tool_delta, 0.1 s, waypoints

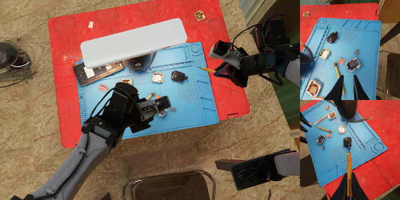R 215 724 255, -61 78 9, 32 15 94, 9. L 4 750 144, 56 76 33, 35 14 -92, 22. Camera 817, 0 97 22, 100 0 0

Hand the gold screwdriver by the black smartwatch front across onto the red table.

R493584512465503522495 L470481481514503475501
